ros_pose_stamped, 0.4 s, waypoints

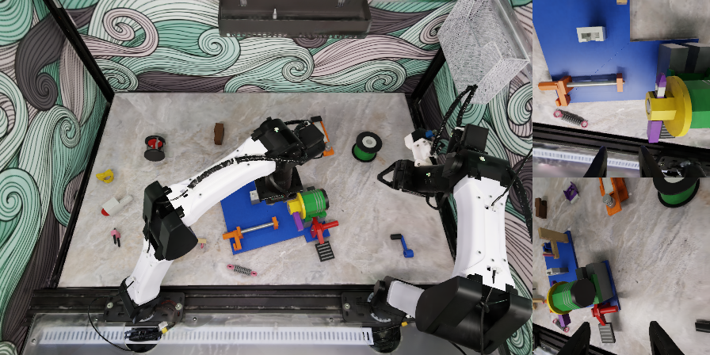R 270 -307 221, 42 41 -81, 0 -89 -45, 50. L 231 -34 184, -2 -3 -100, 23 -97 2, 28. Camera -90 0 890, 48 -1 -88, 0 -100 1
right_pose: {position: {x: 0.2701, y: -0.3066, z: 0.2210}, orientation: {x: -0.950, y: 0.051, z: -0.208, w: 0.227}}
right_gripper: {position: 0.0497}
left_pose: {position: {x: 0.2314, y: -0.0341, z: 0.1835}, orientation: {x: 0.993, y: 0.115, z: -0.011, w: 0.011}}
left_gripper: {position: 0.0281}

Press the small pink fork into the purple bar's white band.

right_gripper: {position: 0.0492}
left_pose: {position: {x: 0.2196, y: 0.1327, z: 0.2385}, orientation: {x: 0.987, y: 0.046, z: -0.059, w: 0.141}}
left_gripper: {position: 0.0289}
